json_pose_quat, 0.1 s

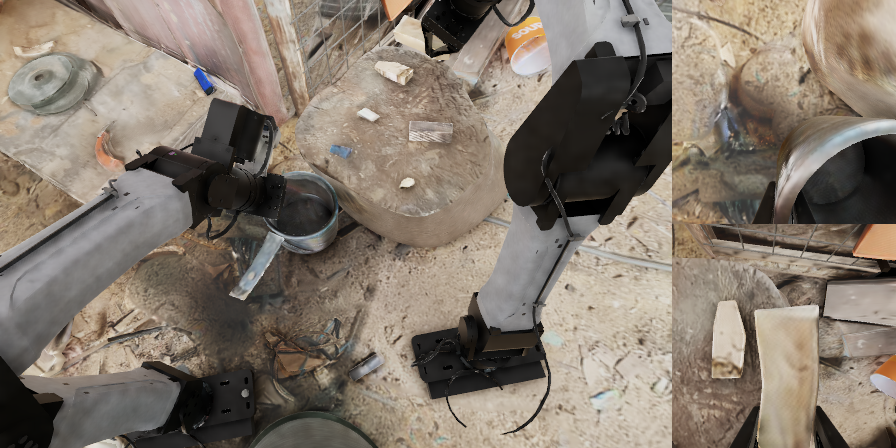R 432 -252 236, 34 10 -94, 66 -73 16, 37. L 299 55 99, 37 -20 -91, -43 -90 2, 12. Camera -12 -33 643, 40 -2 -92, -18 -98 -5
{"right": {"position": [0.432, -0.252, 0.236], "rotation": [0.015, 0.914, 0.364, 0.178], "gripper": 0.037}, "left": {"position": [0.299, 0.055, 0.099], "rotation": [0.058, 0.953, -0.212, 0.209], "gripper": 0.012}}

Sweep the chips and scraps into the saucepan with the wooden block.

{"right": {"position": [0.435, -0.253, 0.234], "rotation": [0.014, 0.914, 0.365, 0.179], "gripper": 0.000}, "left": {"position": [0.296, 0.051, 0.099], "rotation": [0.068, 0.952, -0.219, 0.202], "gripper": 0.000}}
